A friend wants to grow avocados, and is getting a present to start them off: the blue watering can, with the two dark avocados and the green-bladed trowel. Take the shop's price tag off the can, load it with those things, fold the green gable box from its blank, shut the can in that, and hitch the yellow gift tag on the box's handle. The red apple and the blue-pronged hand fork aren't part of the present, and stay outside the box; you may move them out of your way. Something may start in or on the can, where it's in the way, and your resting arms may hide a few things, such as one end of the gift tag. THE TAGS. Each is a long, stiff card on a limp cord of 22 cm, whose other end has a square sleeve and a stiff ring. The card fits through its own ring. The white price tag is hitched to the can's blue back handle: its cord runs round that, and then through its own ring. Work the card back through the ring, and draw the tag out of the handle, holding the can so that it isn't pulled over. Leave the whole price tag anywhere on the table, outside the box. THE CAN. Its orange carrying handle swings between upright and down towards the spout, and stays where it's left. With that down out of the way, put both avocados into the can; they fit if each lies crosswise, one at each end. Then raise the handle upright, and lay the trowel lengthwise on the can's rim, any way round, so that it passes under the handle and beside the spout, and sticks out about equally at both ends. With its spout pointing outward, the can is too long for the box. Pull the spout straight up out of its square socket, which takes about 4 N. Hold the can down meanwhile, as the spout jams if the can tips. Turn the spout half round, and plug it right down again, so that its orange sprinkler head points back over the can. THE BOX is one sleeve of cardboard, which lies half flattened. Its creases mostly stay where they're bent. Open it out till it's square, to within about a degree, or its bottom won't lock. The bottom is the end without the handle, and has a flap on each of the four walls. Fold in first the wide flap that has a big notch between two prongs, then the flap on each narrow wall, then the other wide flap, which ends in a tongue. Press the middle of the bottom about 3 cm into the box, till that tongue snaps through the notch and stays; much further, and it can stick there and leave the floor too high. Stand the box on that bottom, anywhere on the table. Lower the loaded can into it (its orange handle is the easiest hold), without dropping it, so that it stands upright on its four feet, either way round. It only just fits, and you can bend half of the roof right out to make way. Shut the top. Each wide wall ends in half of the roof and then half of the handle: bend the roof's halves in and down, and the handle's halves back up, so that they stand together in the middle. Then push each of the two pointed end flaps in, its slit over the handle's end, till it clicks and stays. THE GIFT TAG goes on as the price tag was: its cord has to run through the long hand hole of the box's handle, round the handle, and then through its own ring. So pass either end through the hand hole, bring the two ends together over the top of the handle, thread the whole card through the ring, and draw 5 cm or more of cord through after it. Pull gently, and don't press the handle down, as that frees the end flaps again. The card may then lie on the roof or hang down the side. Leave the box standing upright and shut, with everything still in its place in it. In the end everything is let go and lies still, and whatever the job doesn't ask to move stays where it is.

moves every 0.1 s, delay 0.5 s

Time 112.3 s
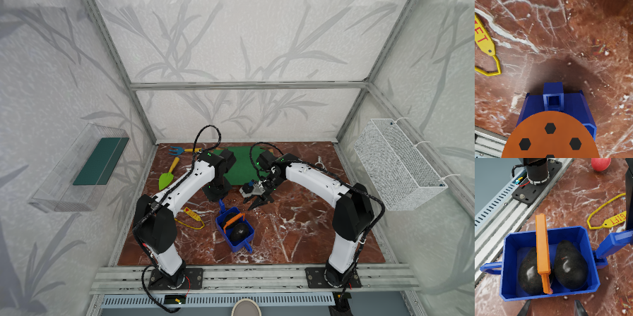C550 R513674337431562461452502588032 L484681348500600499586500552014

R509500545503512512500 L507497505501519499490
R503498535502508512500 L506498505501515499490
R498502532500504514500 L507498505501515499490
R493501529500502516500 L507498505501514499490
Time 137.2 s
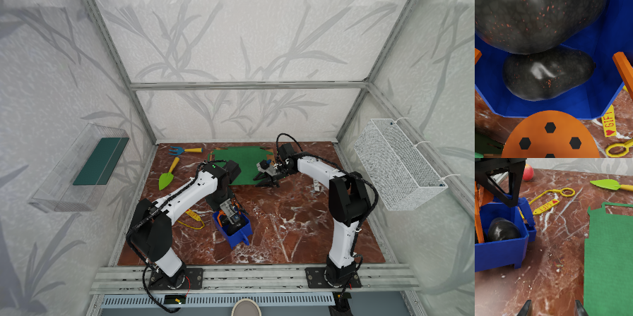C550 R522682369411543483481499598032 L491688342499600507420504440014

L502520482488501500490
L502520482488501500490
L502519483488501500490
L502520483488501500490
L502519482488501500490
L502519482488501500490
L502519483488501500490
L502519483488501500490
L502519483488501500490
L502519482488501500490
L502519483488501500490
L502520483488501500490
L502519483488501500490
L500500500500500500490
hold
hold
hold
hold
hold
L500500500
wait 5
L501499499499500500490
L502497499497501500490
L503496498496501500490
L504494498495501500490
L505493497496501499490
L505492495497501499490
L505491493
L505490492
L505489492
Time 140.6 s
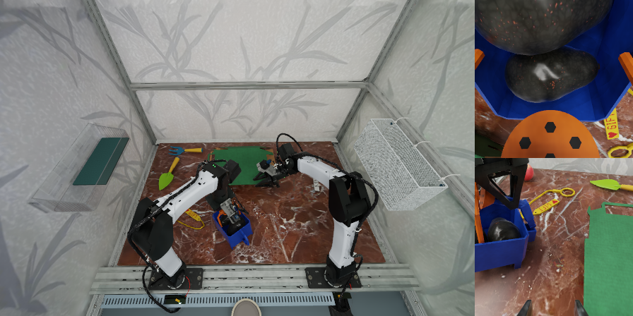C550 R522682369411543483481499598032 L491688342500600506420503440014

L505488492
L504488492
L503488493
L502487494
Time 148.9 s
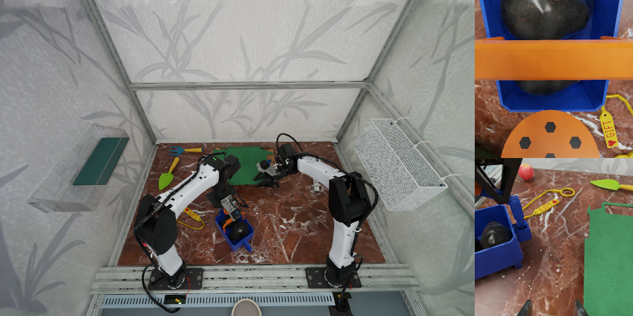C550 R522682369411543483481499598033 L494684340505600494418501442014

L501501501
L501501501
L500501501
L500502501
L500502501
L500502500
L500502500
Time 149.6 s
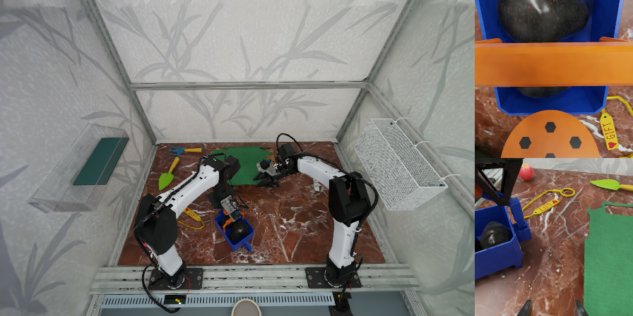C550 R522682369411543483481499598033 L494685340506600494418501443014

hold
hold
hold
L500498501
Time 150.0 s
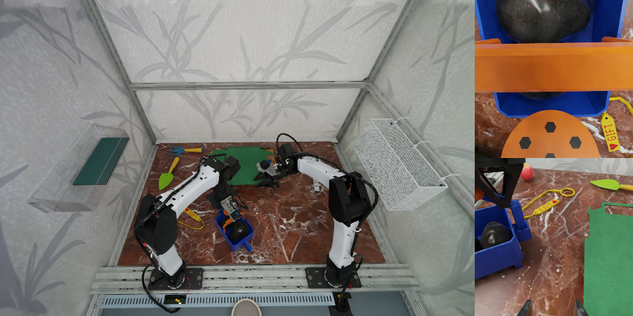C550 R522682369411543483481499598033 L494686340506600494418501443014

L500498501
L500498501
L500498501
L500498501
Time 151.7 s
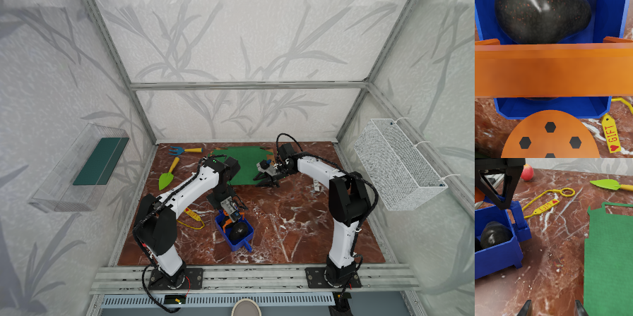C550 R522682369411543483481499598033 L494687340506600494418502443014

L500509499
L500509500499500500490
L499510500
L499508499
L499510498
L499511498497500501490
L498512497496500502490
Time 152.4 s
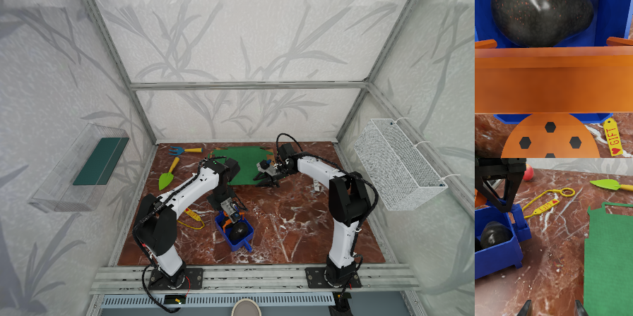C550 R522682369411543483481499598033 L494689340506600495418502443014

L498512497496500502490
L498512497496500502490
L498511497496500502490
L498511497496500502490
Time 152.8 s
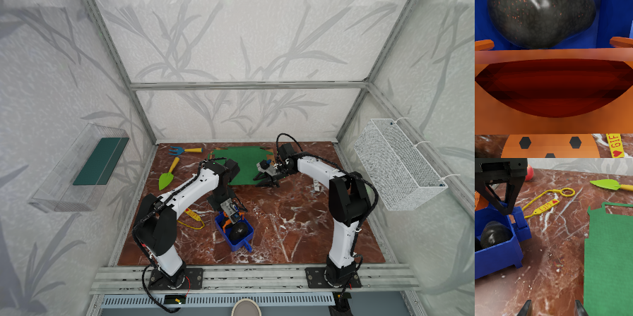C550 R522682369411543483481499598033 L493690340506600495418502443014

L498511497496500502490
L498511497496500502490
L498511497496500502490
L499510496496501502490
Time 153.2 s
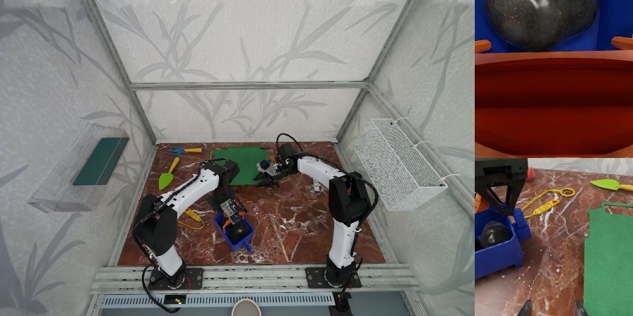C550 R522682369411543483481499598033 L493691340506600495418502442014

L499509496496501502490
L499509495496501502490
L499509495496501502490
L499509495496501502490
L499509495496501502490
L499509495496501502490
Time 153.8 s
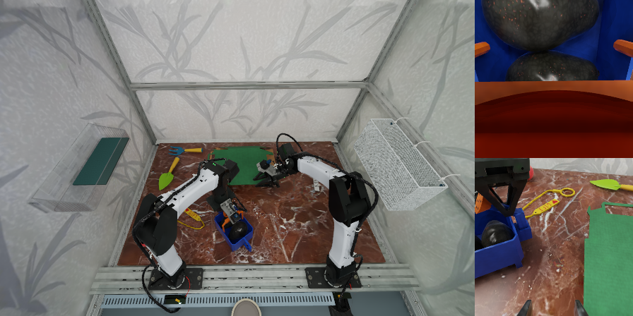C550 R522682369411543483481499598033 L493691340507600495419502442014

L499509495496501502490
L499509495496501502490
L499509495496501502490
L499509495496501502490
L500505498498501501525
L500500500500500500525
L500500500500500500521
L500496502
R514499506504503499491 L500496502
R528499511509505498491 L500496502
R541499516513507498495 L500496503
R533497512512505498500 L500496502
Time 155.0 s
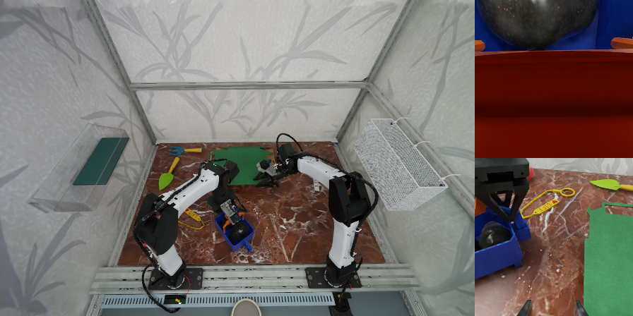C550 R522682369411543483481499598033 L493692339506600493419501442037

R532496511514504498500 L500488502
R533497511515504497500 L500480502
R538499512516505496500 L500472502
R531498511513504497500 L500473503
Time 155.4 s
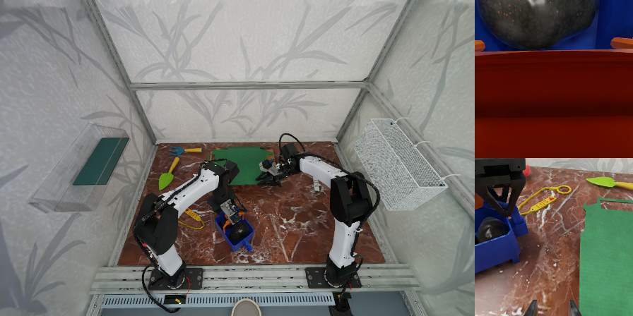C550 R527682371411543487484497599024 L493692339506600493419501442038

R531502512516503496500 L498469502501499500500
R531506513519502495500 L495466501501498500500
R528507511518502495500 L496467501501497500500
R530511514522501495500 L489471506500490500500
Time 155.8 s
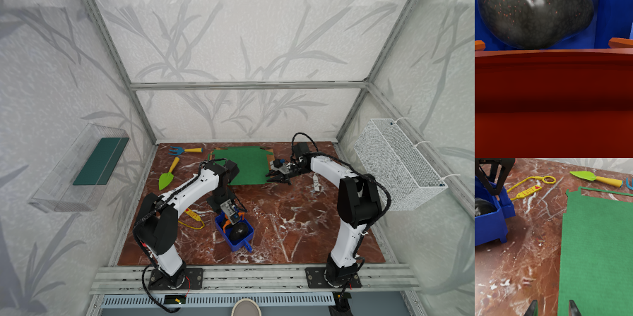C550 R538681375411545498490486598024 L493691339506600493419501442038

R529514516525500494500 L482476510499483500500
R527521517528498493500 L477479516499477500500
R525524518530498492500 L478483518499474499500
R522526518531497491500 L480487517498474499500
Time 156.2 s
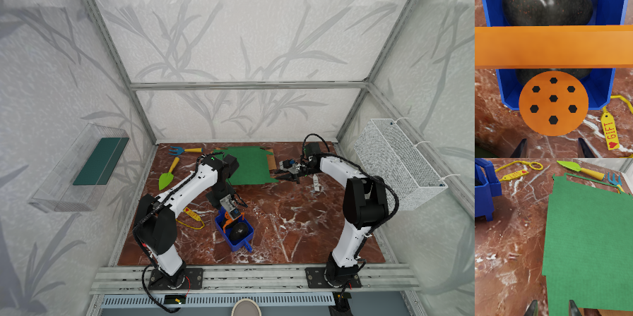C550 R548683379412547508495473596024 L493684341507600495419503441038

R520529519531496491500 L481488518498473498500
R515531520529496492500 L482488518499473497500
R510535521526496492500 L483487519500472496500
R498536519518498494500 L484487520500472496500
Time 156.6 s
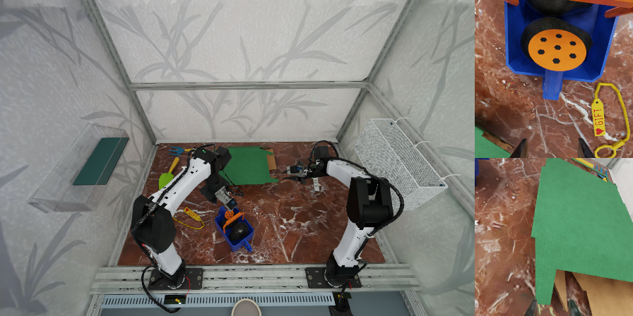C550 R557688383414547519494454589024 L487678346508600496430503429038

R489533518512499496500 L484488522500472496500
R490521514508500497500 L484490524500473496513
R492512510504500498500 L483491525499473495513
R497507506 L482493527500473494507
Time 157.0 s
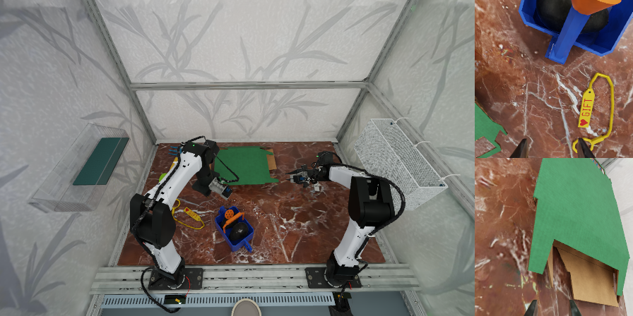C550 R563696386416546529488433574024 L479677353509600498451503413038

R499507504 L482494529501472494500
R499508503 L482496531503473493500
R499508503 L483496536505473493500
R499508502 L482496539506473492500
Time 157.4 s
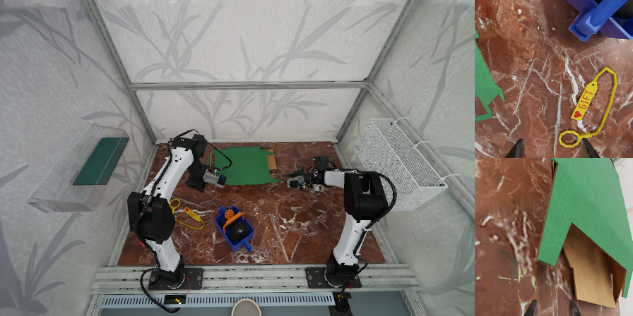C550 R561703390417545532485425564024 L470675362512599501480503402050

R499508502 L482496542507473492500
R499508502 L482496543508473492500
R499508502 L482496543508473492500
R499508502 L482495544508473492500
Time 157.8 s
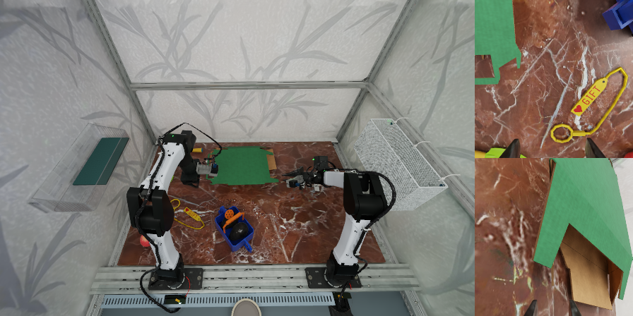C550 R561703391417544533485424564024 L463676368515599503504502400050

R499508502 L481495545508473492500
R499506501 L481495546508472492500
R499503500 L480495545508472492500
L480494545509472492500
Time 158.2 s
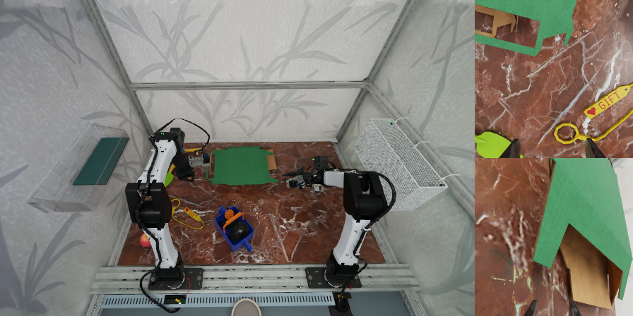C550 R561703391417545533485424564024 L454679378518598509531503405050

L479493546509472493500
L477494547509472493500
L476496548509472493500
L475501546508474494500
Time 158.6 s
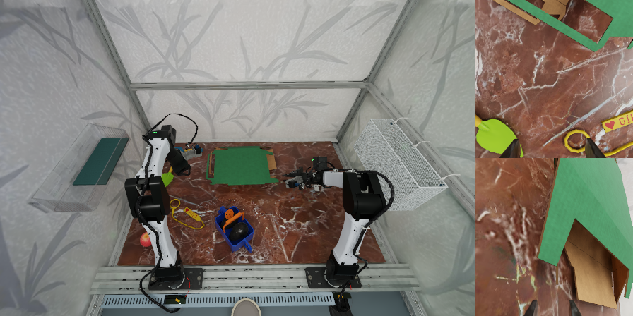C550 R561705391417546533485425565024 L446681389519597517555503416050

L474505545508475495500
L478503540508479497500
L478507537507481498500
L476509537507483500500
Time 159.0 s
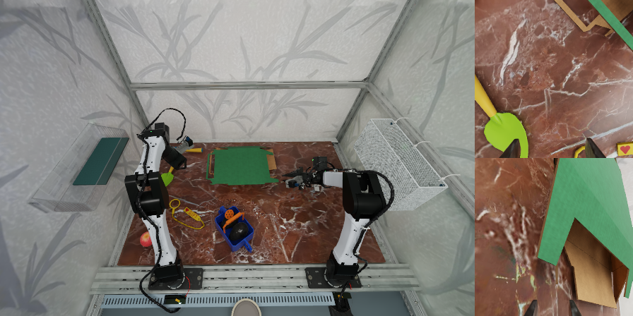C550 R561705391418546533485425564024 L436684400518595526578502437050

L473511537507483501500
L476507531507486502500
L479505528507488502500
L482500527507490503500
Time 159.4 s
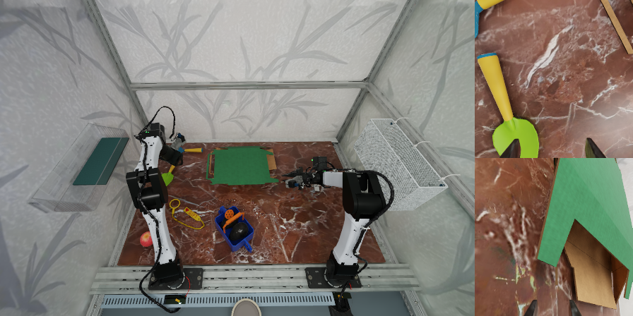C550 R561705391417546533485425564024 L429689408516594529588499453050

L483497528508491503500
L484498525507492503500
L485498521506493502500
L487496520506493502500
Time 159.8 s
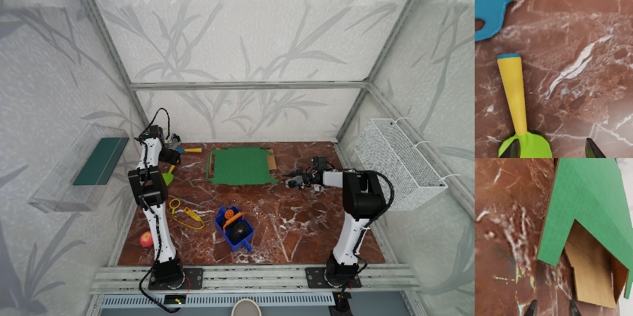C550 R561705391417546533485425564024 L422697414513594531594498466050

L488494519506494503500
L489493518506495503500
L489493519506495503500
L489494518506495503500
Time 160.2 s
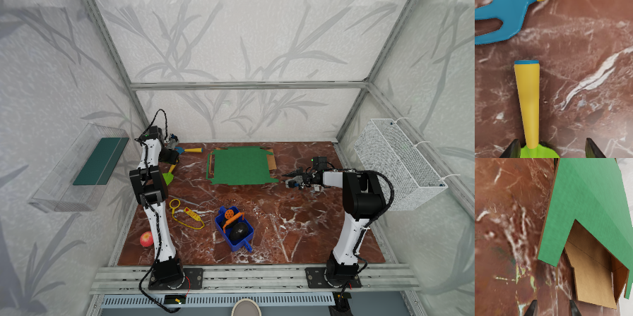C550 R561705391417546533485425564024 L419701417511594532596499472050

L491493516506495502500
L492492513505496502500
L494490514506497502500
L494489514506498502500
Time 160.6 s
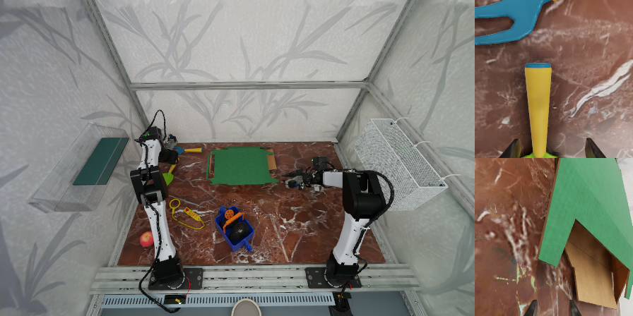C550 R561705391417546533485425565024 L417703419509594533597499476050

L495490513506498502500
L495489513506498503500
L495490513506498502500
L495490513506498502500
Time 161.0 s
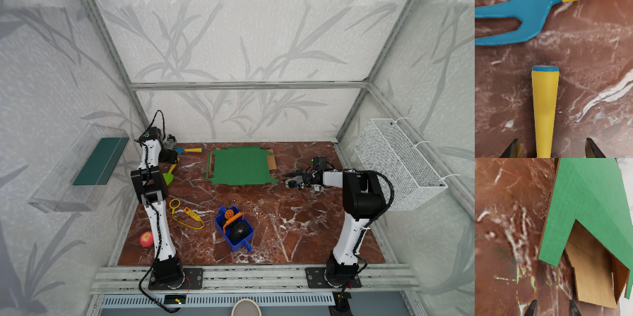C550 R561705391417546533485425565024 L415704420508594533598499479050

L495490512506498502500
L495490512506498502500
L495490512505498502500
L496490511505498502500
L496490511505498502500
L496490511505498502500
L496490511505498502500
L496490511505498502500
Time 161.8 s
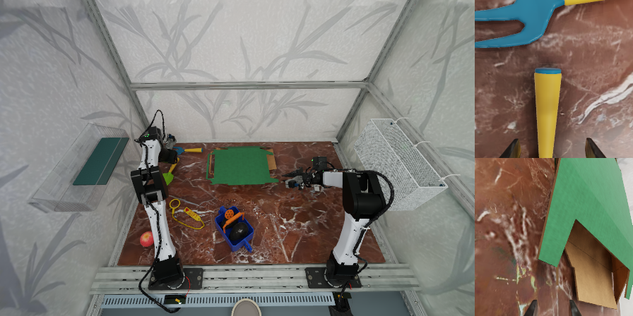C550 R561705391417546533485425565024 L415704421508594534598499479050

L496490511505498502500
L496490511505498502500
L496490511505499502500
L497492509504499502500
L498497506
L499500503
L500500502
L500499503
L500499503
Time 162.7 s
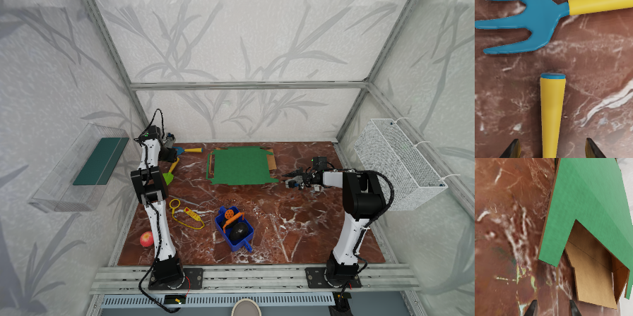C550 R561705391417546533485425565024 L414702422506593536598501480050

L500499503
L501499502
L501500502
hold
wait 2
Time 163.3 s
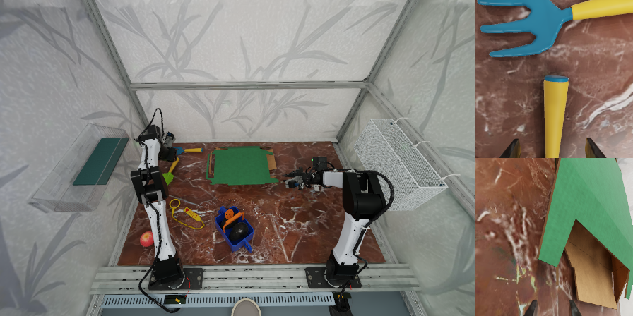C550 R561705391417546533485425565024 L414701423506593537598502481050

L502510505501502500500
L504518509501504500500
L504519508500504500500
L506522507499504500500
L505517508500505500500
L505508509502505500500
L505506510503504501500
L506506508502504500500
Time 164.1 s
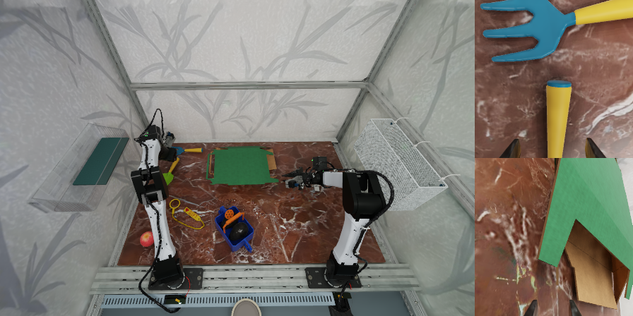C550 R561705391417546533485425565024 L413705424505593537598502481050

L506507508502504500500
L507507506501504500500
L508507505501504500500
L508505506501504500500
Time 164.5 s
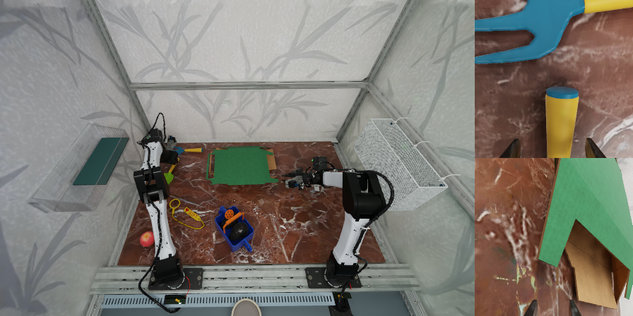C550 R561705391417546533485425565024 L413710425506593536598501480050

L508506507502504500500
L508507507501504500500
L508505505501504500500
L508503504501504500500
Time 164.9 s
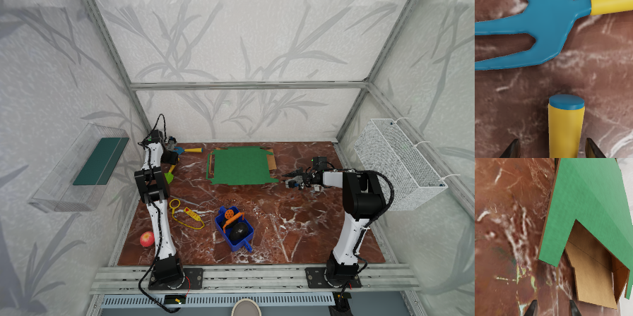C550 R561705391417546533485425565024 L413713427506593536598502480050

L508500503501503500500
L508499503501503500500
L508500502500503500500
L507500501500503500500
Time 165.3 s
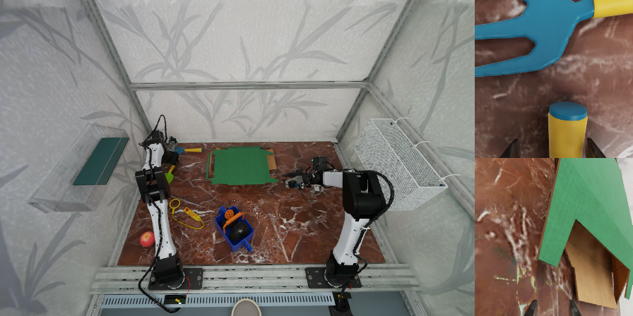C550 R561705391417546533485425565024 L413714428506593537598502480050

L507500501500503500500
L507500501500503500500
L507500501500503500500
L507500501500503500500
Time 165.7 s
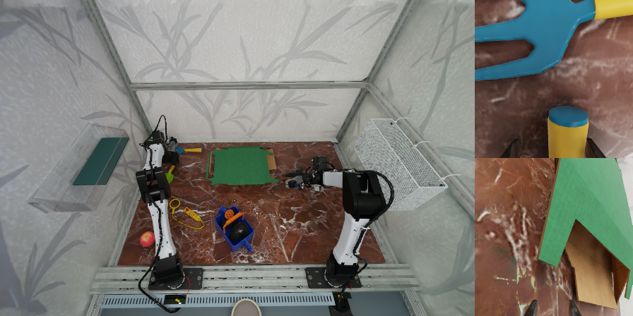C550 R561705391417546533485425565024 L413715428506593537598502479050

L507500501500503500500
L507500501500503500500
L506500501500503500500
L505500500
L502500500
hold
L500500499500501499460
L500500499500501499460
L500500499500501499467
L500500499500500499476
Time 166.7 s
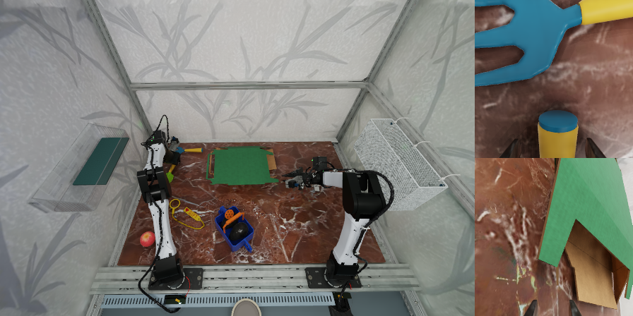C550 R561705391417546533485425565024 L415715429506593537597503477050

L500500499500500499476
L500500499500500499476
hold
hold
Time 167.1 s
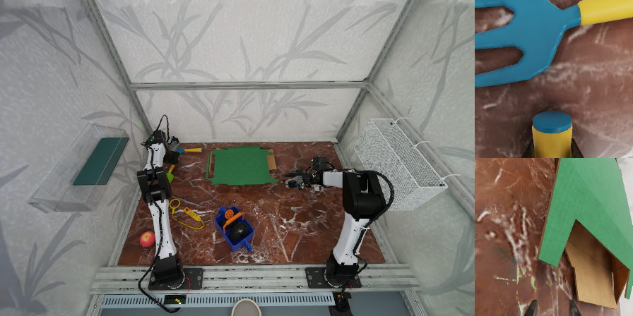C550 R561705391417546533485425565024 L415715429506593537597503477025

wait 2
L505485490
L510470480
L517453469500501500490
L520437465501502501490
L528427466504507502490
L535426464505511502490
L537439463504514502490
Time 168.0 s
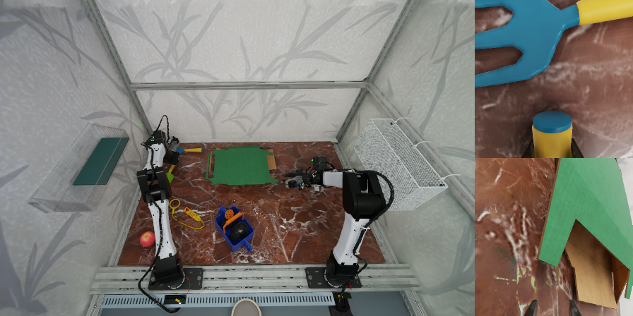C550 R561705391417546533485425565024 L415715428507593537597502477025

L536455464502515501490
L533466466501515501490
L523477474500512501490
L523476473501512501490
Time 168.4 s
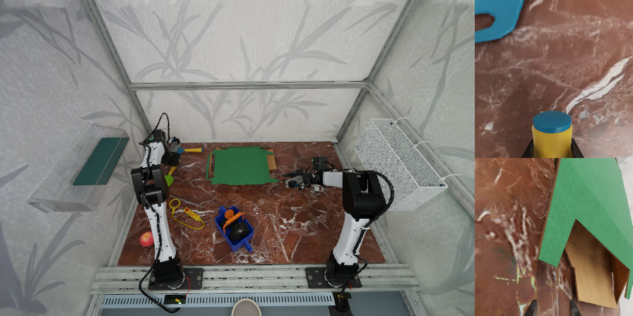C550 R561705391417546533485425565024 L422703417509593534596501473025

L525471472502513501490
L530467467502514501490
L525468475503512500490
L525468474502512500490
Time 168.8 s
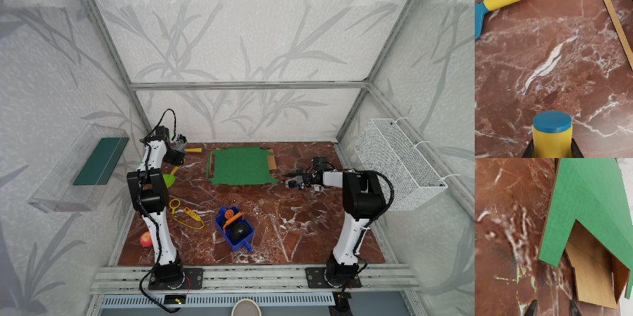C550 R561705391417546533485425565024 L433691407514593535592502460025

L525472470501513500490
L528474465499514501490
L525476469500512500490
L522476473501510500490
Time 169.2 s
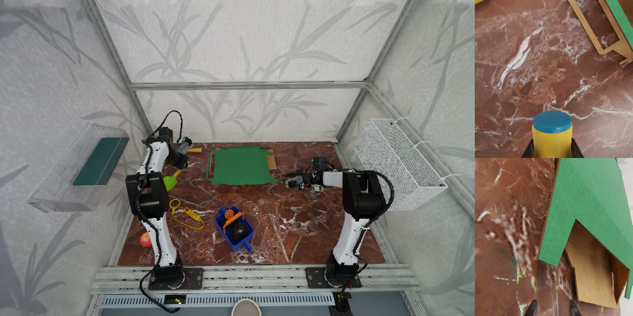C550 R561705391417546533485425565024 L441687400518593532586502449025

L517479475500508500490
L516482476500508500490
L515483478500507500490
L513484480500506500490
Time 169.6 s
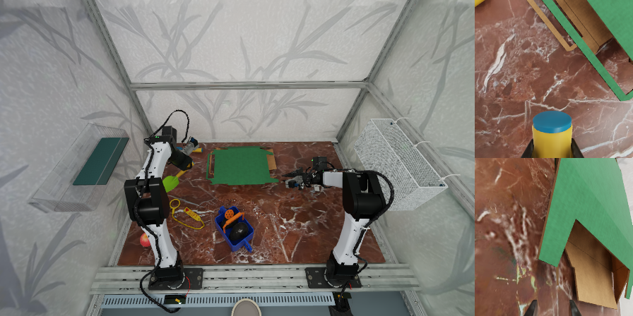C550 R561705391417546533485425565024 L448681394522593531579502439025

L510484482500505500490
L509486483500505500490
L508486484501504500490
L508485484501504500490
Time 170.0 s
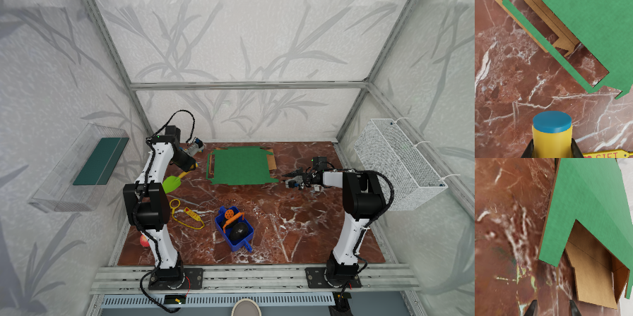C550 R561705391417546533485425565024 L455677389525592529573502432025

L509485484501504500490
L507486486501503500490
L505488488
L503490489
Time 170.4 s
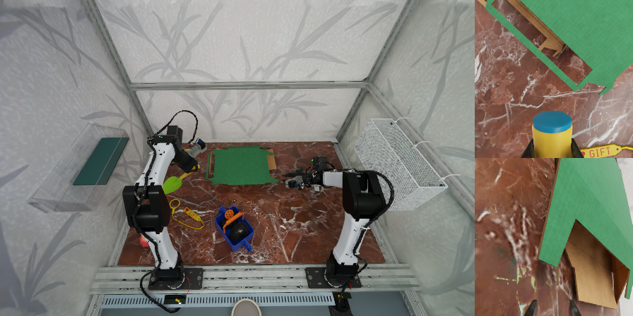C550 R561705391417546533485425565024 L457675387526593527570501429025

L502491490
L502491490
L502490491
L502490491
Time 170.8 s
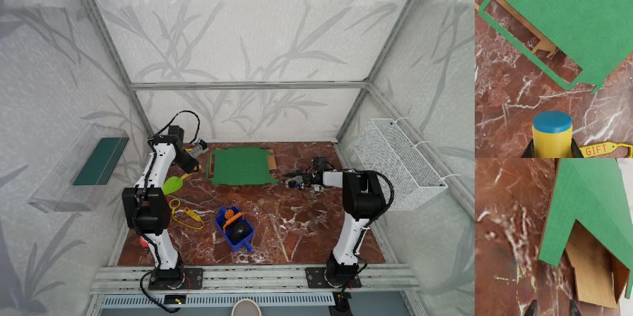C550 R561705391417546533485425565024 L459674385527592527568502427025

L502490491
L502490491
L502490491
L502491492
L502494494
L501499497
L500503499
L499503500
L500503500
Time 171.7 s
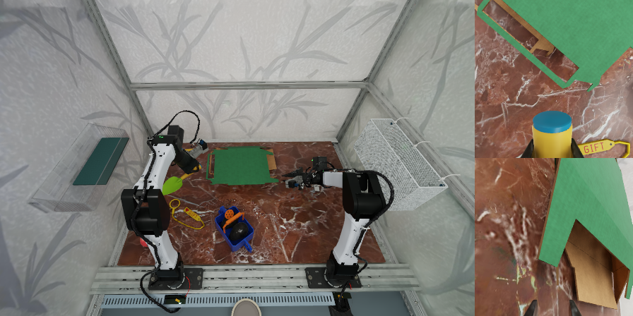C550 R561705391417546533485425565024 L459672384527592528568502427025

L500502501
L500502501
L500502501
L500502501
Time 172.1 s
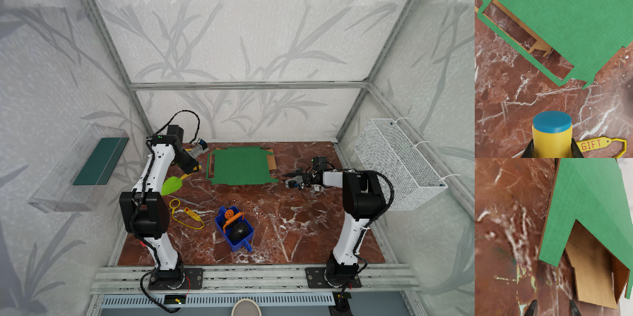C550 R561705391417546533485425565024 L459671382527592528568503426025

L500502501
L499502501
L499502501
L509501490499508500490
L519500478499516501490
L519499479500515500490
L522496474500518500490
L522495473501520500490
L517498478500516500490
L521499474499518500490
L522499472499520500490
L518500477499516500490
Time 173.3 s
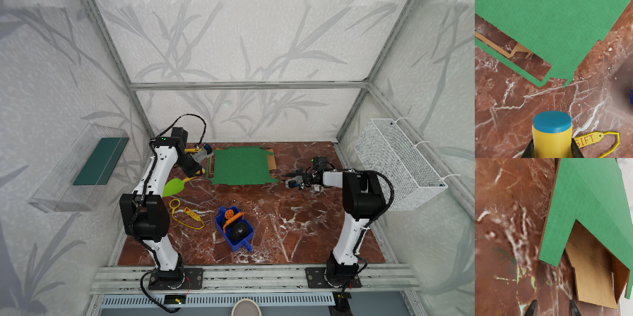C550 R561705391417546533485425565024 L465671377530593523558502418025

L521499474499518500490
L522498472499520500490
L518500477499516500490
L520499473499518500490
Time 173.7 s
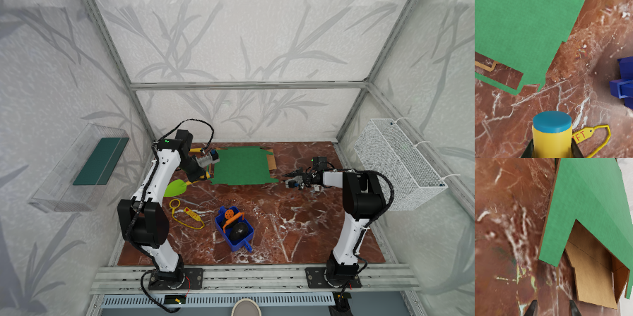C550 R561705391417546533485425565024 L472669369533592519542503409025

L521500471498519500490
L517500476498516500490
L520500473498518500490
L520500471498519500490
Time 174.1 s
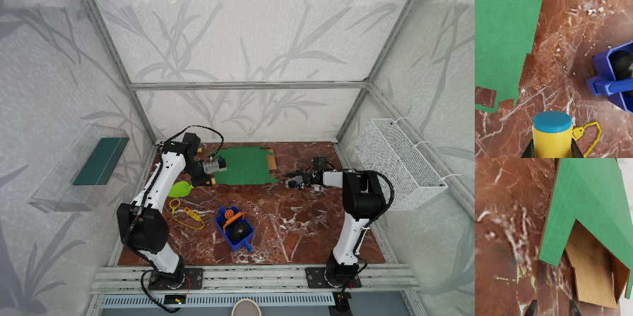C550 R561705391417546533485425565024 L479668361536592512523504403025

L516500476498515500490
L519499473498517500490
L520499471498519500490
L516501477498515501490
